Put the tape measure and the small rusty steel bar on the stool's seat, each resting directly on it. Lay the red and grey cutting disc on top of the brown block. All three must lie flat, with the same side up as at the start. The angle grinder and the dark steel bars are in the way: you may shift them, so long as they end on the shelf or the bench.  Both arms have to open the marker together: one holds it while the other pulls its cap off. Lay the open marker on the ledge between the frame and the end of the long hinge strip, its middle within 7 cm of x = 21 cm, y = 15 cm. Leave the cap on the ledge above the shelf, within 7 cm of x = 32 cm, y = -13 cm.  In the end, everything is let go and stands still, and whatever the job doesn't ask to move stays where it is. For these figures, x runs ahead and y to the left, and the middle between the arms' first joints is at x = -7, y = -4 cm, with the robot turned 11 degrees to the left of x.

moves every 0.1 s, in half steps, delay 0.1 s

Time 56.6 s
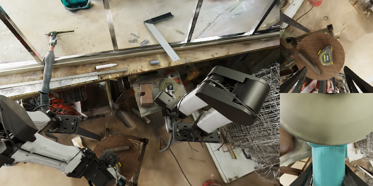C568 R542698307505593535599491507058 L471691232525596485447500415091

R450464552526494515490
R450464552527496517490
R452464552527498517490
R452464552527498517490
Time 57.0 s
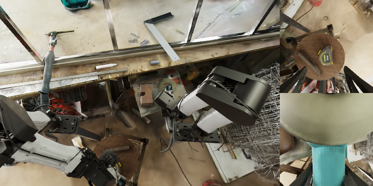C568 R542698307504593536599492510058 L471691232525596485447500415091

R454466550526500515490
R463472544522500512490
R475478538517502507490
R482484529513502505490
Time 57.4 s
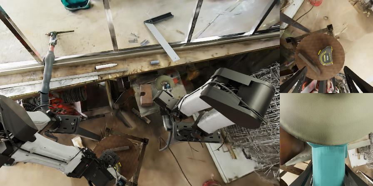C568 R538695310499591542599496511058 L471691232525596485447500415091

R488488522509502504490
R493492515506502503490
R497496507
R497498504
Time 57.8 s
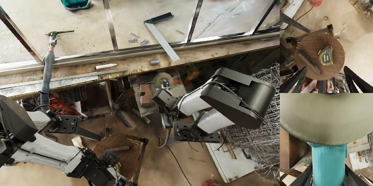C568 R536694313498589545599497511058 L471691232525596485447500415091

R498498502
R498498502
R497510506
R496520509
R496522509
R499526508
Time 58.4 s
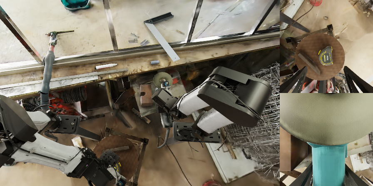C568 R535696314498589546599497510058 L471691232525596485447500415091

R499524506
R499524506
R499522506
R499522506
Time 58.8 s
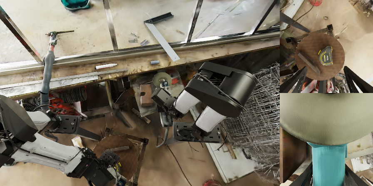C568 R535698315498589546599497510058 L471691232525596485447500415092

R501522506
R502520502
R505516497
R503514493
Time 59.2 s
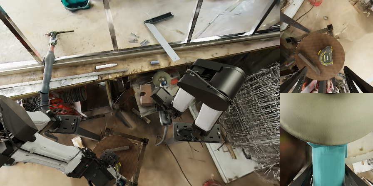C568 R534700317498588548599497510058 L471691232525596485447500415092

R506514491
R506514489
R508514487
R507514487494500499490
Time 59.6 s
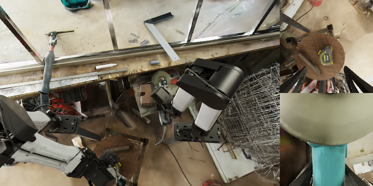C568 R534700318497588548599497510058 L471691232525596485447500415092

R507512487
R507508487
R504504491
R504504491
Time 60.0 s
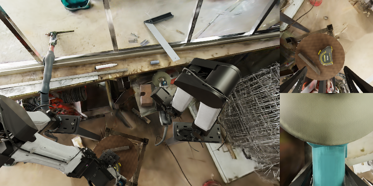C568 R534701318498588547599497510058 L471691232525596485447500415092

R504504491
R506504491
R506504491496500499514
R506504491496500499511
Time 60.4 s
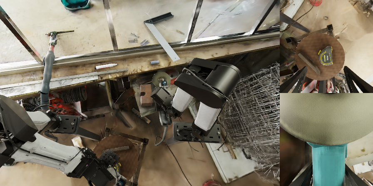C568 R534701317497588547599498510058 L471691232525596485447500415092

R505504493496500499510
R514512478489498494500
R517516475487498493500
R517516475487498493500
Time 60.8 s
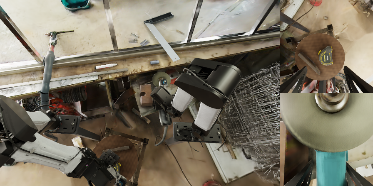C568 R533699320495586551600500510069 L471691232525596485447500415092

R517516475487498493500
R515514476487498493500
R513500484491498494500
R508484491494496497500
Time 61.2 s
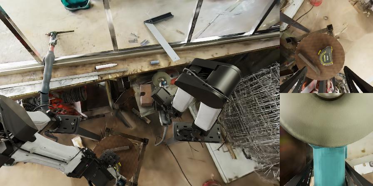C568 R535700317497588547599498510069 L471691232525596485447500415092

R504462501498494500500
R503452505498492498500
R511446504497488495500
R516446503495484493500
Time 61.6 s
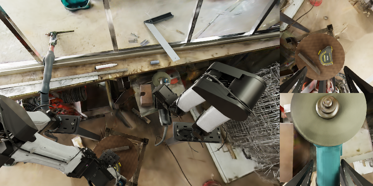C568 R535693319494587548599501512069 L471691232525596485447500415092

R529440518501474494500
R539436530505464495500
R550444538509456496500
R550458536511448496500
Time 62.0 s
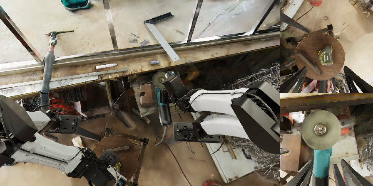C568 R542681325489584553598502517069 L471691232525596485447500415092

R531478520507450495500
R524490525511448498500
R524494537516446503500
R516494534515458505500
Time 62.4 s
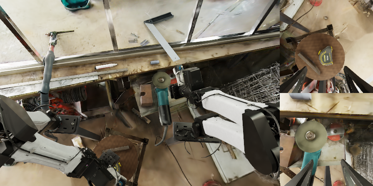C568 R552679330483583553595500531069 L471691232525596485447500415092

R512498547525458509500
R507500560532456512500
R525512574536464515500
R526512580542464514500
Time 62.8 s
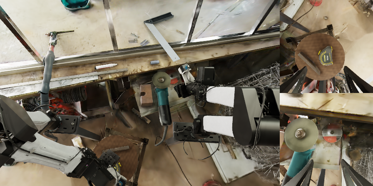C568 R559685333473582551591505541069 L471691232525596485447500415092

R511502592552464514500
R506500597557468513500
R494502586553470512500
R488502575549476511500
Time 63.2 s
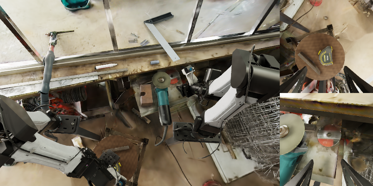C568 R561693340461572557586507550069 L471691232525596485447500415092

R486490563542480506500
R484490552538484505500
R486492544531486506500
R485502536527488507500
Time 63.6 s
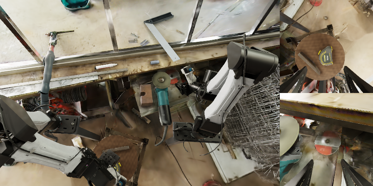C568 R560695346456564563583503555069 L471691232525596485447500415092

R484502530523488506500
R487496526521490506500
R487494526519490506500
R486498522517492505500
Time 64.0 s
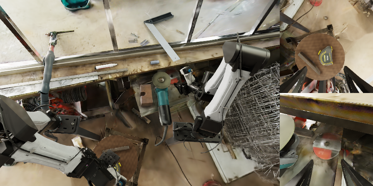C568 R560698348453559566582502557069 L471691232525596485447500415092

R485504517515492507500
R483504513511492506500
R485498514511494506500
R488492512509494506500
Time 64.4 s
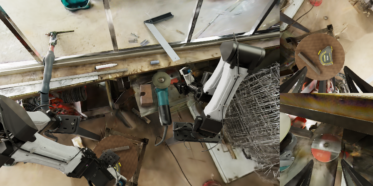C568 R559699350452557567581500558069 L471691232525596485447500415092

R488494508507494505500
R487494504505494505500
R487496504505494505500
R487496504505494505500
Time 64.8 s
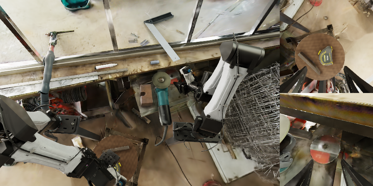C568 R559699350452555568581499558069 L471691232525596485447500415092

R489498502503496505500
R492498500
R494498501
R496500499
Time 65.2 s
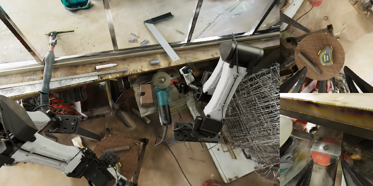C568 R558698351450553568580500560069 L471691232525596485447500415092

hold
hold
hold
hold
R500500500500500500526
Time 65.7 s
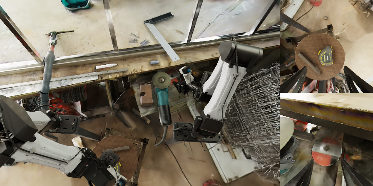C568 R558698351449553568580500560069 L471691232525596485447500415092

R500500500500500500526
R500500500500500500514
hold
hold
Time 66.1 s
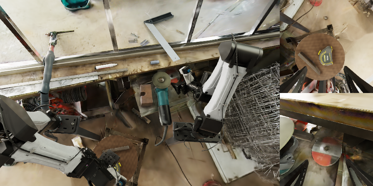C568 R558698351449553568580500560094 L471691232525596485447500415092

hold
R500512500
R500522500
R500528502
R499524504
R499512508
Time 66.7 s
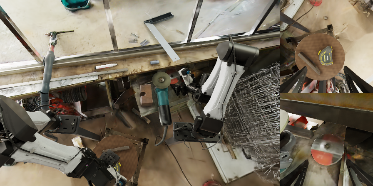C568 R558703350449554567580502560094 L471691232525596485447500415092

R499506508
R498504510
R498504512
R495504513
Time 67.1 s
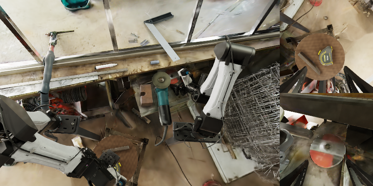C568 R557704351448552568579501561094 L471691232525596485447500415092

R496506509
R498506510
R500506512498504498500
R499506514497504495500
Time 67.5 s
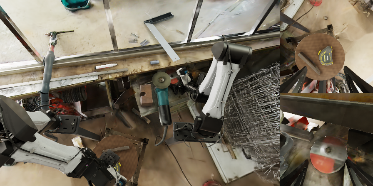C568 R555704353447552567579501562094 L471691232525596485447500415092

R502506509497504495500
R504506503496506497500
R506506501496506497500
R506506501496506497500
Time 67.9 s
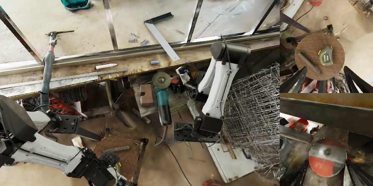C568 R554704354447551567579501562094 L471691232525596485447500415092

R506506499497504495500
R506506499497504495500
R506506499497504495500
R506506499
R504504501
R504504501
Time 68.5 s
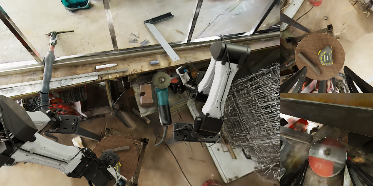C568 R554704354447552568579501561094 L471691232525596485447500415092

R504504501498502498492
R504504499498502498492
R504504499498502498484
R504504499498502498492
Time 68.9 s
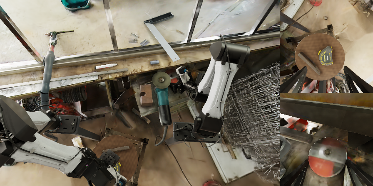C568 R554704354448552568579501561094 L471691232525596485447500415092

R504504499498502498492
R504504499498502498492
R504504501
R504504501
R504504501
R504504499
R504504499
R504504499
R504504499
R504494499
R502484498
R514476488495504495490
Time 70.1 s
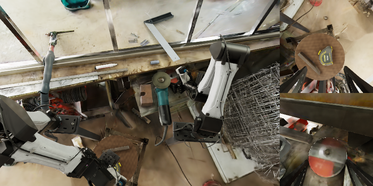C568 R554704354448553567580501561094 L471691232525596485447500415092

R527468477493506493490
R536462462489506492490
R543458457491506492490
R541456457491506492490
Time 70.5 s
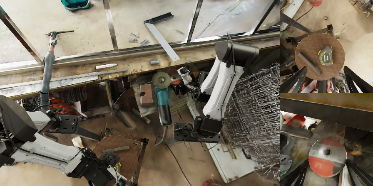C568 R560700348456562565584501555094 L471691232525596485447500415092

R534460458491504492490
R524460460489504494490
R518458461489506496490
R509456465488510498490
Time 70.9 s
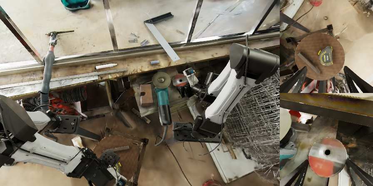C568 R566694342465569563587498550094 L471691232525596485447500415092

R504456468488512500490
R499458473486514501490
R496460477485516505490
R490462476485518505490
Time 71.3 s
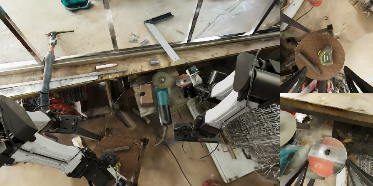C568 R568687338474574562590495543094 L471691232525596485447500415092

R486464475484518507490
R486464475484518507490
R488464477484520507490
R486458479486522508490
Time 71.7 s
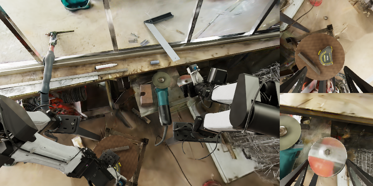C568 R568682334481579558593496535094 L471691232525596485447500415092

R484450487489524506490
R473440491493526505490
R465434493497530506490
R449440492502530509490
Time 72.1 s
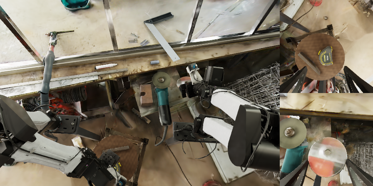C568 R563675330488583555596495528094 L471691232525596485447500415092

R442446493508532510490
R437456500516530511490
R437460509524530513490
R440462515528530513490
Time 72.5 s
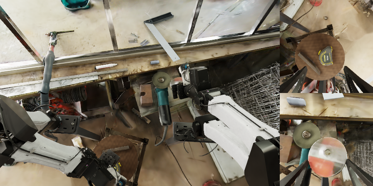C568 R552671327492581557597494523093 L471691232525596485447500415092

R442466518530530516490
R437468519534530516490
R434470518535528519490
R426474513535528519490
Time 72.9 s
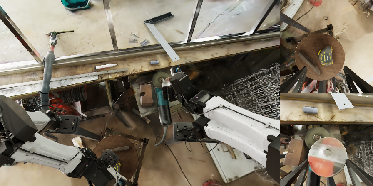C568 R541670324495576565598490518093 L471691232525596485447500415092

R423474510535528521490
R415474506534528525490
R407470507535526529490
R405468507535526531490
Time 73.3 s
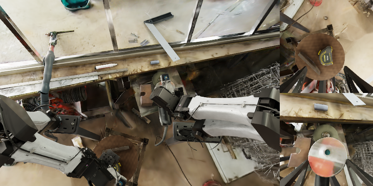C568 R531673320501570572598485514093 L471691232525596485447500415092

R409478499531524530490
R412488494527524530490
R415496488523520527490
R434494492520518524490
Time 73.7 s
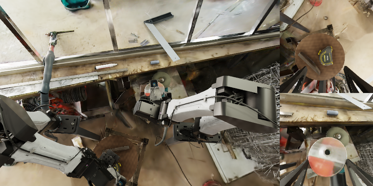C568 R518675317501562579599488508093 L471691232525596485447500415092

R459508500516516521490
R480518508515514517490
R488528512514512513490
R484514511512508514490
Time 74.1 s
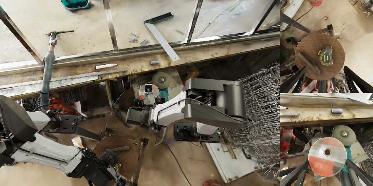C568 R515680316503558582599490503093 L471691232525596485447500415092

R482508511509506516490
R483504513509504516490
R490510512508504512490
R496514511509504508490
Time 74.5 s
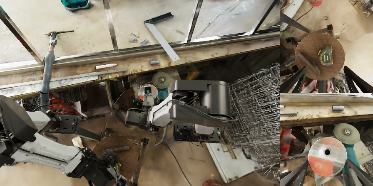C568 R513682316502556583600494502093 L471691232525596485447500415092

R496510511507504507490
R496510509507504507490
R496508509507504507490
R496510509505502505490
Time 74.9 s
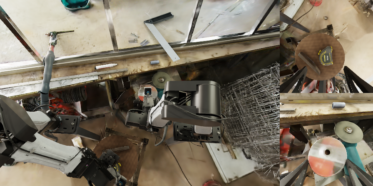C568 R513685316502555584600494502093 L471691232525596485447500415092

R499504508505502505490
R499500508503502505490
R499500506
R499500506
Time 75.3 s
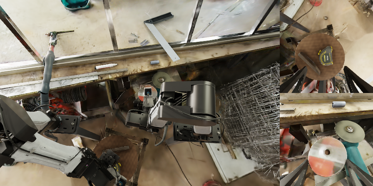C568 R513686317501554584600496501093 L471691232525596485447500415092

R499500506
R501500506
R499498506
R499498504
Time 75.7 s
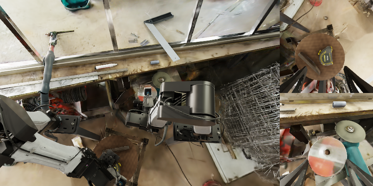C568 R512686317501554584600497501093 L471691232525596485447500415092

hold
hold
hold
hold
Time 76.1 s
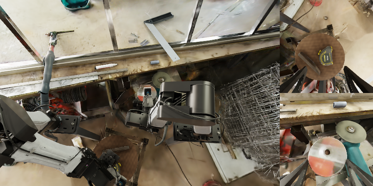C568 R512686317500554584600497502093 L471691232525596485447500415092

hold
hold
hold
R502500500500502500514
hold
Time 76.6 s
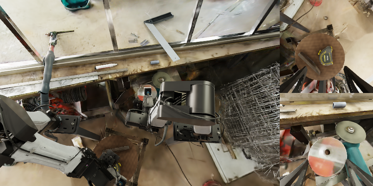C568 R512685317501553585600497501093 L471691232525596485447500415092

hold
hold
R500504498
R498504498
